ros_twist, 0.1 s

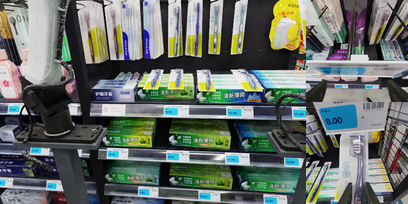R 152 -304 277, 97 -2 -26, -4 -99 -10, 20. L 190 478 306, 83 2 -55, 1 -100 -2, 94. Camera -427 1 281, 91 14 -40, 13 -99 -5

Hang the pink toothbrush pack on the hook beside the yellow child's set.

right_twist: {linear: {x: 0.075, y: -0.001, z: -0.022}, angular: {x: -0.05, y: -0.18, z: -0.01}}
right_gripper: {position: 0.008}
left_twist: {linear: {x: 0.000, y: 0.000, z: 0.000}, angular: {x: 0.00, y: 0.00, z: 0.00}}
left_gripper: {position: 0.094}
